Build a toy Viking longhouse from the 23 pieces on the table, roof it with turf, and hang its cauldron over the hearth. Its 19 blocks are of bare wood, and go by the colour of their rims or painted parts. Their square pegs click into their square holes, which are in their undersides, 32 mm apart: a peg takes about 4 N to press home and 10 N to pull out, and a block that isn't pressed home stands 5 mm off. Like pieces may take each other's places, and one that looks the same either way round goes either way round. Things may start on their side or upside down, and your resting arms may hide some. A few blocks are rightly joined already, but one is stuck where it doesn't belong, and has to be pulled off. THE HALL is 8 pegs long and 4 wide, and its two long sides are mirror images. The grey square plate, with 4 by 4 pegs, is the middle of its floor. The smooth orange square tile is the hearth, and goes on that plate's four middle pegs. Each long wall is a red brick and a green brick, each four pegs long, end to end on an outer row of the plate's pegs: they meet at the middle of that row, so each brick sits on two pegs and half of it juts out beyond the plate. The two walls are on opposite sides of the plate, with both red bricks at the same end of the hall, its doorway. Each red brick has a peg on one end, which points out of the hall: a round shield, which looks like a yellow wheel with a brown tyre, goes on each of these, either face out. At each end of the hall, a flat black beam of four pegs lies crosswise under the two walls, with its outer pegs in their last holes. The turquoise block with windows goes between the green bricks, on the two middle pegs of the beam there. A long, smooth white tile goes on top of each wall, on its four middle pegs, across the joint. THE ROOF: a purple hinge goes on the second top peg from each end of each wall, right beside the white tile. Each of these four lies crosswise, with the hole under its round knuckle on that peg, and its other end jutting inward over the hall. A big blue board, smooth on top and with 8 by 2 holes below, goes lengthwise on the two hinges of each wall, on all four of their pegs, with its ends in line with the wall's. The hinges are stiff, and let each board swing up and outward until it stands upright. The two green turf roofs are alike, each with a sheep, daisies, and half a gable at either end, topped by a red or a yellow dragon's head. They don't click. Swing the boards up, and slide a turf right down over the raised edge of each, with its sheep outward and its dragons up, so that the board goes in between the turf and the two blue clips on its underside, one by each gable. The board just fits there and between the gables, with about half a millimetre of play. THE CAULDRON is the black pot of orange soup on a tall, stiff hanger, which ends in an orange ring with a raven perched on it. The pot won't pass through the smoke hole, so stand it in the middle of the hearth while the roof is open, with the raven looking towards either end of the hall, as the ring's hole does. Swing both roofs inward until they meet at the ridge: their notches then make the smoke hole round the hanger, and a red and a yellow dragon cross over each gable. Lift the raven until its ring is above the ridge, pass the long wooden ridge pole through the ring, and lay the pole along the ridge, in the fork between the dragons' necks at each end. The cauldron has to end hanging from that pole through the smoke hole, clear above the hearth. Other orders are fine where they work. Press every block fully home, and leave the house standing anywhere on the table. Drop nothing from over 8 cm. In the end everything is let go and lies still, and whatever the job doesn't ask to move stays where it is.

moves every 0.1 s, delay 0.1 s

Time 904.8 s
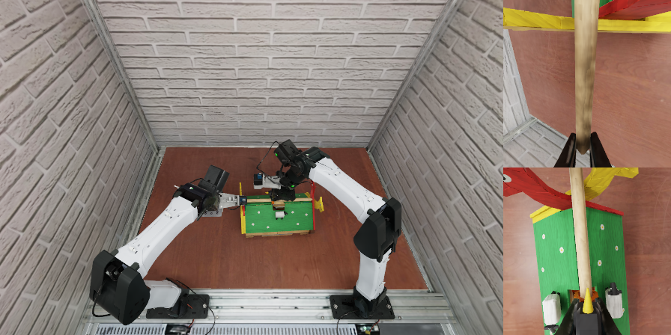C551 R520681363460592503503497600017 L469683360500586551502551414011

R498498497 L526510505499505494490
R498499497 L526510505499505494490
R498499497 L526510505499505494490
R498499497 L525510505499505494490
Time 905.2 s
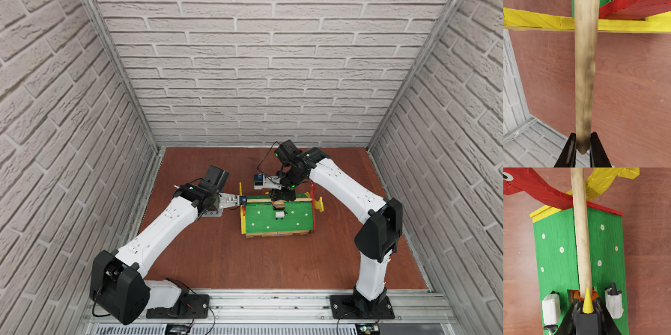C551 R520681363460592504502497600017 L469683360500586551502551414011

R498498497 L525510505499505494490
R498498497 L526510505499505494490
R498499497 L526510505499505494490
R498499497 L525510505499505494490
R498499497 L525510505499505494490
R498499497 L526510505499505494490
R498499497 L526510505499505494490
R498499497 L526510505499505494490
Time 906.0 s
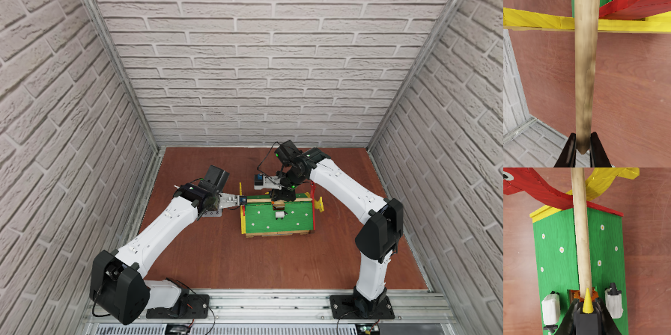C551 R520681363460591504502496600017 L469683360500586551502551414011

R498499497 L524509505499505494490
R498499497 L522509505499505494490
R498499497 L517508504499504495490
R498499498 L513507503499503496490
R499498498 L507505502499503497490
R500497498 L502504501500502498490
R503496499499499501490 L498503500
R505495500500498501490 L493502499500501499490
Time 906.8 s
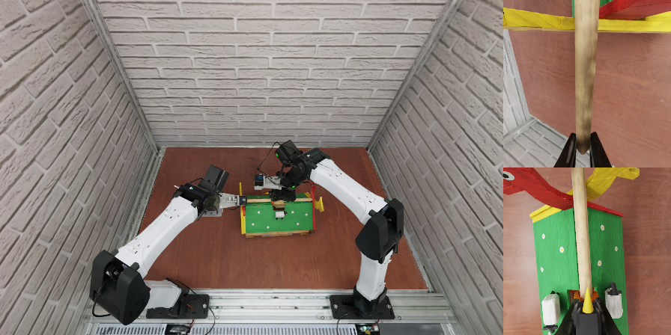C551 R520681363460591504502496600017 L469683360500586551502551414011

R508493500 L493501497500500498490
R511492501500498500490 L492500495
R514491501 L494500494499500496490
R516491502500498499490 L495500494499499495490
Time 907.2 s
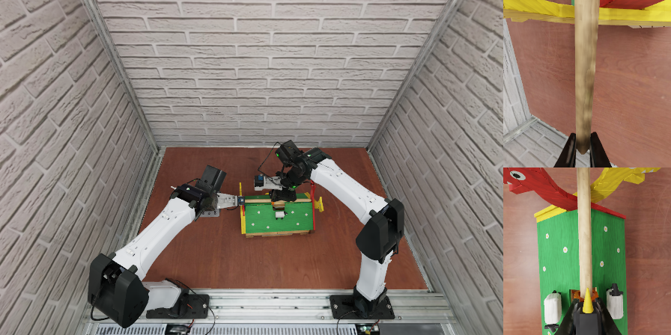C551 R520680362458591503498496600017 L467682360501586551501551414011

R515492502 L497500496499499496490
R518493502 L500501496500500496490
R520493502500500498490 L500501496500500496490
R521494502 L500501496500500496490
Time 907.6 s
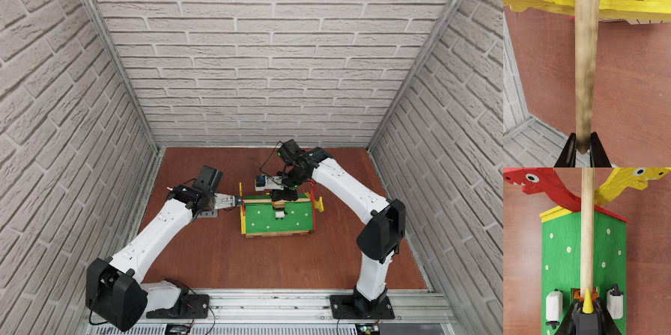C551 R520679361456590501494496600017 L466682359501586551502551414012

R521495502500501496490 L501502497499500496490
R519498503500502495490 L501504498499500497490
R518500503500503495490 L501505498
R518500504500503495490 L501505499
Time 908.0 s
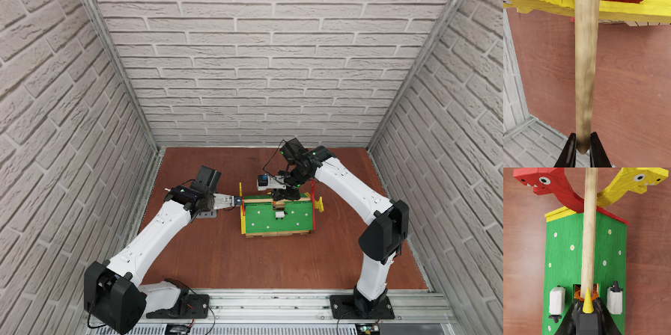C551 R521677361454589500492495600017 L466681359503586551503551414012

R518500504500503495490 L501505499
R517501504500504495490 L501505499
R517501504500504494490 L501505499
R517501504500504494490 L501505499
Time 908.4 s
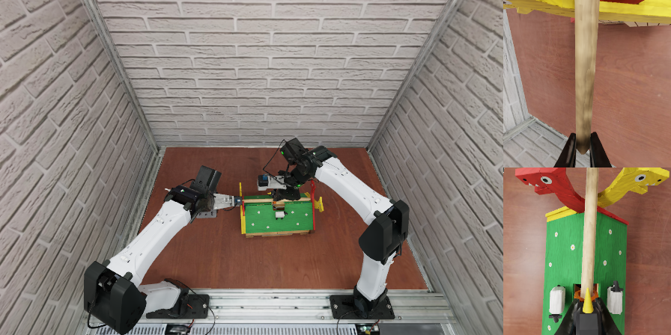C551 R521677361454589500491495599017 L466681358503586551503551414012

R517501504500504494490 L500504499
R517500505500504495490 L500502499
R517500505500504495490
R515500505501504495490
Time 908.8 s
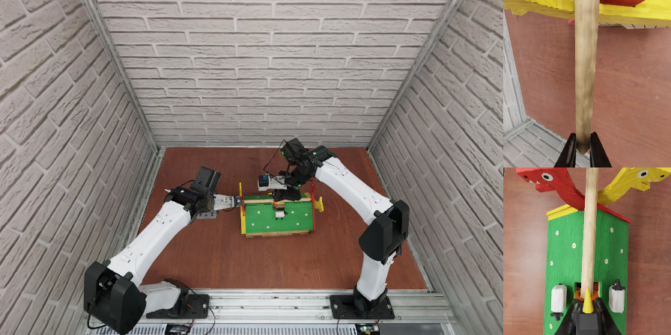C551 R522678360455589499491496600017 L466682358505586550504550414012

R513500505501503495490
R513500505501503495490
R513500505501503496490
R512500505501503496490
R512500505501503496490
R512499505501503496490
R512500505501503496490
R512500505501503496490
R512500505501503496490
R512500505501503496490
R512500505501503496490
R511499505501503496490
R509499504501502496490
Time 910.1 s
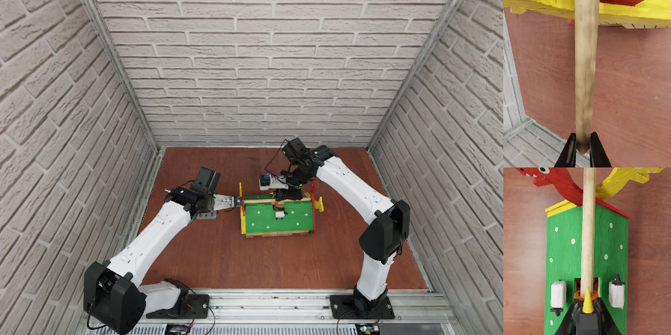C551 R524678361456590499493497600017 L466682358504586550504550414011

R505499503501501497490
R503498503
R501498503
R501498503
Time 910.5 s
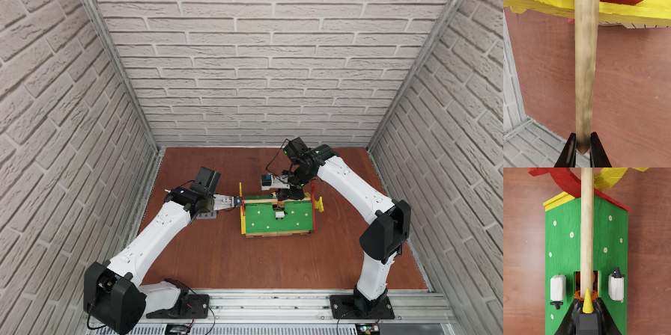C551 R525678361458591500494497600017 L466682358504586550504550414011

R500499502
R500499503
R500499503
R499499503 L500501501
R499499502
R499498502 L501502501500500498490
R499497502 L501503502
R499497502 L504504502
R499497502 L507503502501500497490
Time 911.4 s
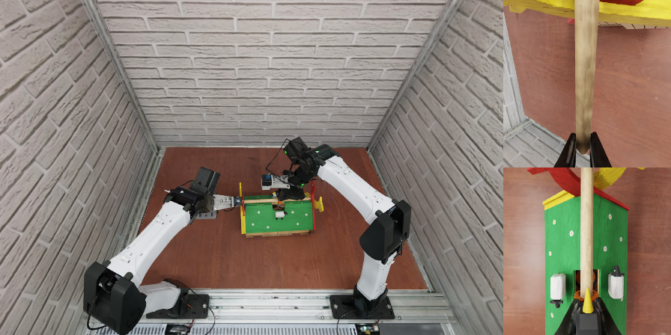C551 R526678361459591500494497600017 L466683358505586550505550413011

R499497502 L512502502
R498498501 L515502502
R498498501 L519501503
R497500501 L521502504
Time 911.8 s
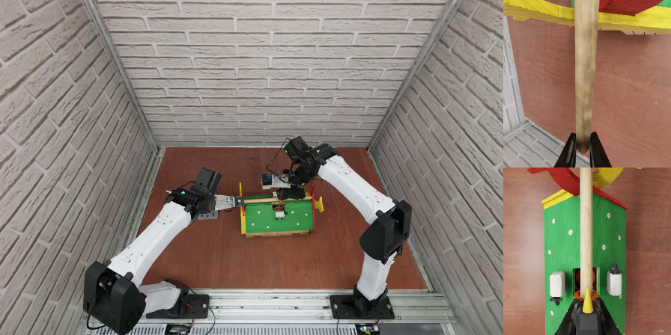C551 R526677361459591501494497600017 L468683358506586551506551414011

R497500502 L523501505
R496499503 L522499506
R496499503 L521497506
R496499503 L520497506
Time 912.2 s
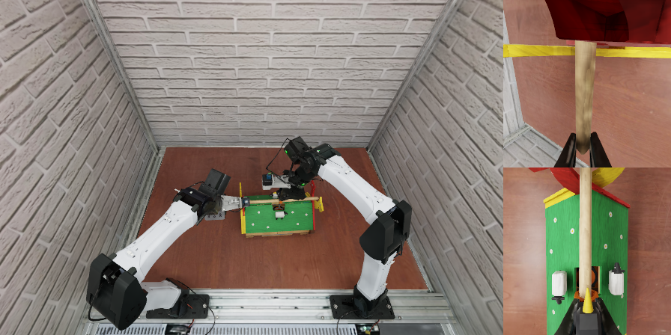C551 R527677361459591500494497600017 L474684358507586550506550414011

R496499503 L520498506
R496499503 L519498506
R496499504 L514498505
R496499503 L510498505
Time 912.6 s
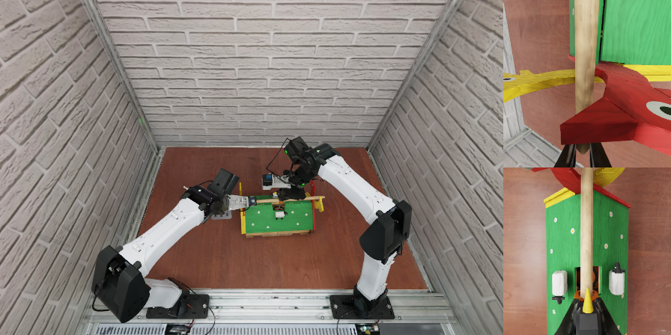C551 R527677361460591500494498600017 L479684358508586551506550414011

R496499504 L508499505
R496500503 L507499505
R496500503 L506499505
R496500503 L504499504
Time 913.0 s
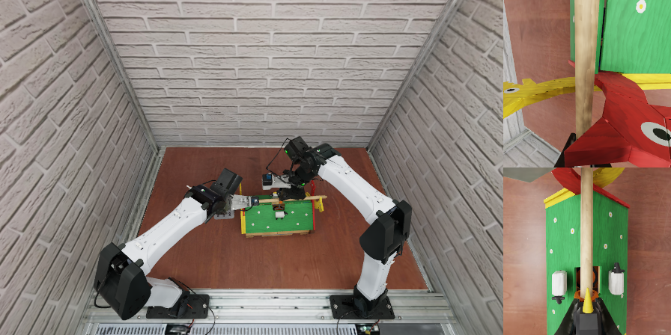C551 R527677361459591500494497600017 L480683359508586551506550414011

R496500503 L503499504
R496501503 L502500504
R497502503 L501500503
R497505503 L502502503500499502490
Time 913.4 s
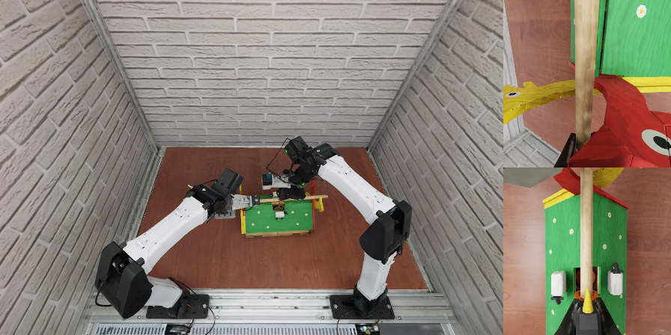C551 R526677361459591501494497600017 L481683359508586551507550414011

R497507503 L502503503
R498510502 L502504503500500503490
R499513501499500501490 L501505503500500503490
R500514500 L501505502500500503490
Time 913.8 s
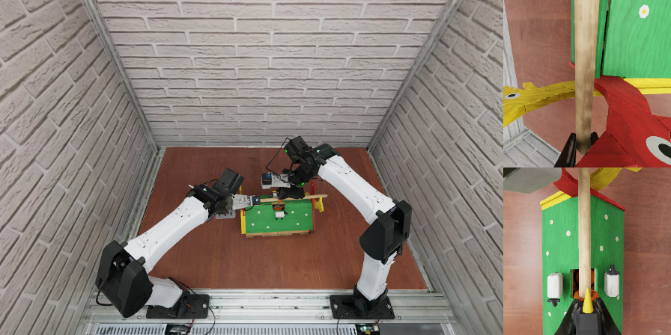C551 R526677362458591502494495600017 L481684359507586551507550414011

R500511500 L501504502500500503490
R501507500 L502503501
R501506499 L502502501
R501505499 L502503501
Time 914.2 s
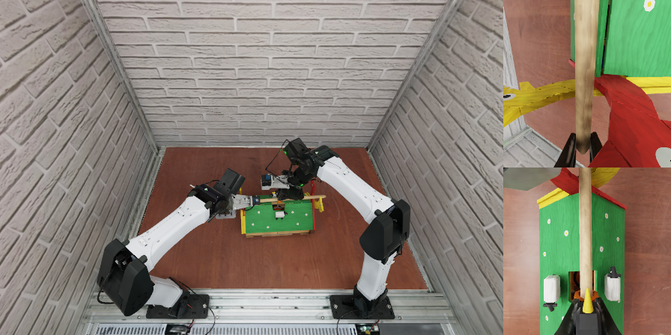C551 R526679363458591502494495600017 L481684360505586551507551414011

R501505498 L502503501
R501505498 L502503501
R501505498 L502503501
R501505498 L502503501
R501505498 L502502501
R501504498 L502501500
R500502499
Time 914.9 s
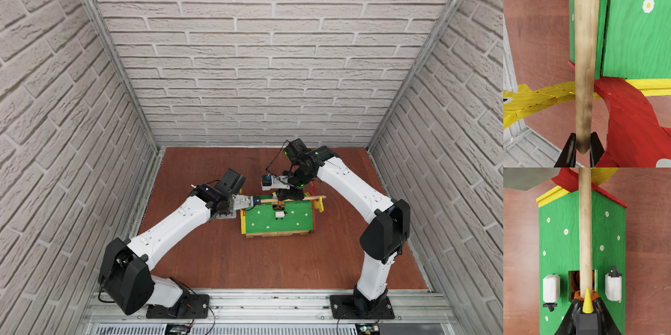C551 R526680363458591501495496600017 L481685360505586551506550414011

R499502499
R499502499
R499502499
R499502499
R499501500
R498501500
hold
hold
R498501500
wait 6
R499502500 L500501500
R499503499
R499504499 L501502500
R499505499 L501503499500501500490
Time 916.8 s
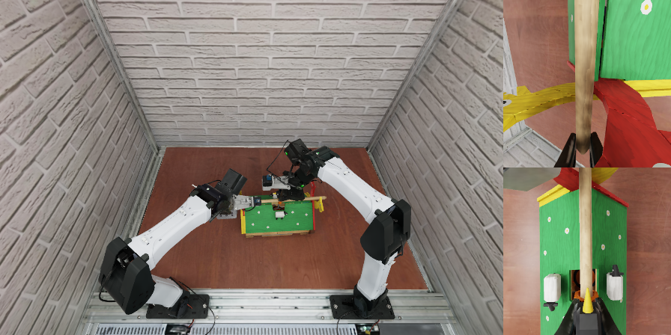C551 R526680362458591501495496600017 L482685359505586550505550414011

R500505500 L501503499
R500505500 L501503499
R500505500499500500526 L501503500500501500520
R500505500499500500526 L501503500500501500520
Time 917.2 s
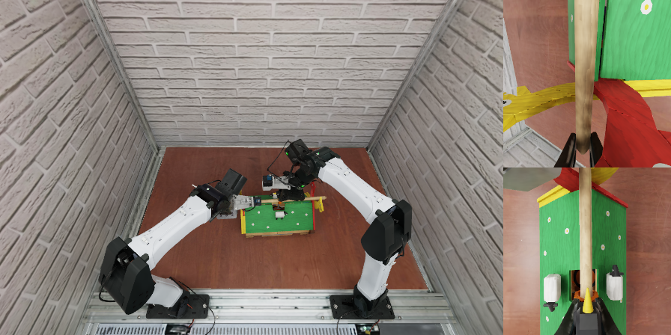C551 R526680362457590501495496600019 L482685360505586551505550414013

R500505500499500500522 L500503500500501500516
R501504498 L497504499
R501504497 L495505498
R502504496497500498500 L495505497
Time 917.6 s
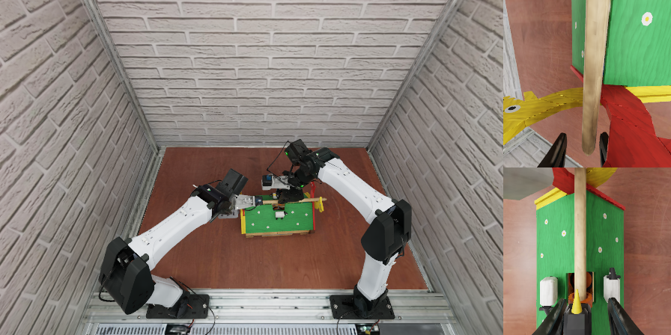C551 R526681363456590503495495600042 L483684360506585552505552415030

R502504496497500498500 L495505497498500502500
R503504496497500498500 L494505497498500502500
R503504496497500498500 L494505497498500502500
R503504496497500498500 L494505498498500502500
R504500496497500498500 L493502497498500502500
R506497496497500498500 L491499497498500502500
R510487496497500498500 L486490497498499502500
R512477497 L481480497497499502500
R524467499498504499500 L469475494496494499500
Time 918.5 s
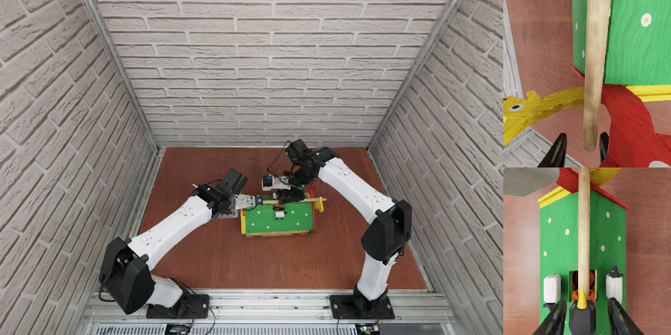C551 R526679363457590502494495600042 L483683360506585552505552415030

R534464498497508498500 L456474491494489496500
R553467495496518497500 L438483482491477490500
R566466492496525497500 L428489475489468484500
R578466486496534497500 L426496466488459479500
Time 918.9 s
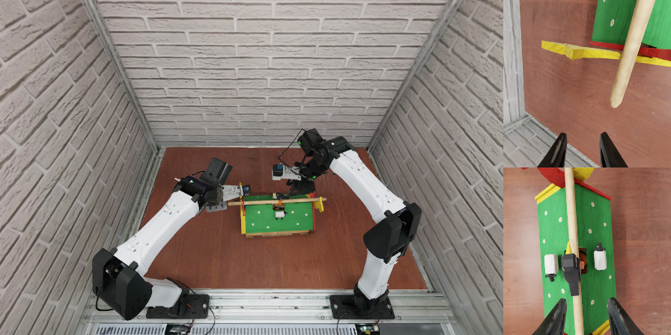C551 R536670365457590506504496600042 L470675361504586551522549416030

R584468481497539497500 L429504458487455475500
R584479474495543497500 L440513450486454472500
R582488470495545497500 L448518446486453470500
R577505465495546498500 L461526447489455470500
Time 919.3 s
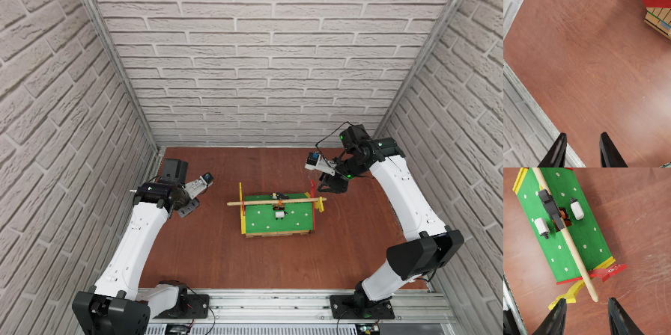C551 R562660362461590522542496591042 L446672353500588548569535436030

R573516463495547498500 L471532448491456470500
R566531462497547499500 L484534458492466474500
R561538465500546499500 L493530468494474479500
R553544467502544498500 L501520481496485486500
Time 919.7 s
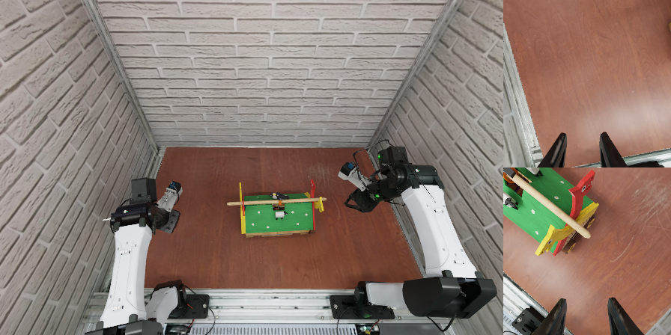C551 R584667348473591531579502562042 L433679340502590544595511472030

R548543470503542498500 L504514487497492491500
R537533480504533497500 L504507492499496494500
R529524488504526497500 L503506493499498496500
R518510498504516497500 L502507492498498497500
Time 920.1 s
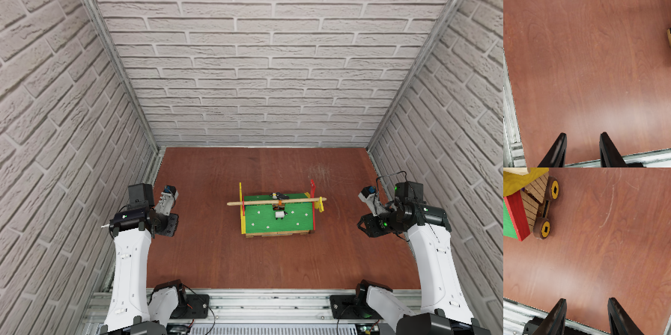C551 R597681336486591538596503528042 L434681338505590543598504480030

R513503502503510497500 L502507492498499497500
R509498503502506497500 L501507492498499497500
R508499502501505497500 L501507492498499497500
R507499500500504497500 L501507492498499498500
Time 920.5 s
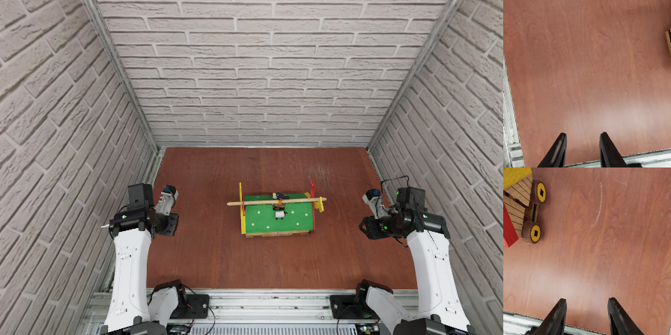C551 R599683336489590542598502520042 L434681339506590543598503480030

R507499499500504497500 L502508492498499498500
R507500499500504497500 L502507492498499498500
R507500499500504497500 L501508492498499498500
R507500499500504497500 L501507491498499498500
R507500499500504497500 L501507491498499498500
R507500499500504497500 L502507491498500498500
R506500499500503497500 L502508492498499498500
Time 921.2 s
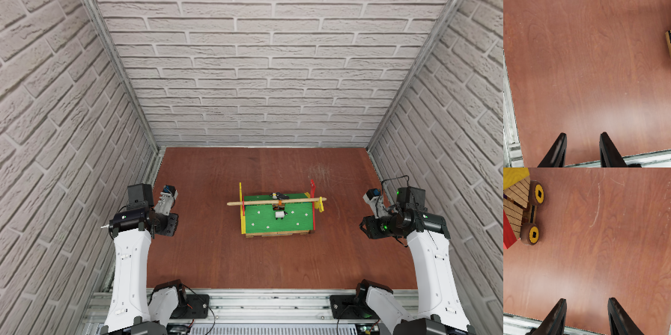C551 R599683336490590542598502519042 L434681339506590543598503481030

R505500499500502498500 L502508492497499498500
R504500498 L502508492497499498500
R504500498 L501508491497499498500
R503500499 L500508491497499498500
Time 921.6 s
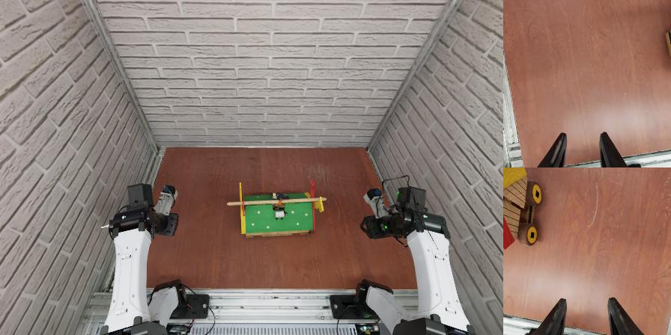C551 R600683337491590542598501518042 L434681339506590543598503481030

R503500499 L500508491497499498500
R503500498 L501507492498500498500
R503500499 L502507492498500498500
R503500498 L502508491497500498500
R503500498 L502508491497500498500
R503500499 L501507492497500498500
R503500499 L501508492497500498500
R503500499 L502508491497500498500
R503500498 L502508491497500498500
R503500499 L502508492497500498500
R503500498 L502507492497500498500
R503500499 L501507491497500498500
R503500499 L501507491498500498500
R503500499 L501508492497500498500
R503500499 L502508492497500498500
R503500499 L501508491497500498500
R502500499 L501507492497500498500
L501507492497500498500
L501508491497500498500
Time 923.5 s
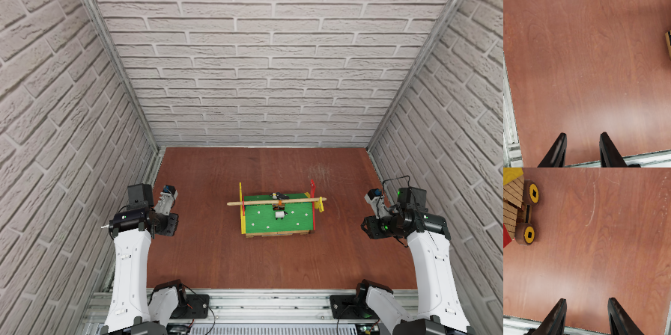C551 R600683336493590542599500517042 L434681339506590543598503481030

done
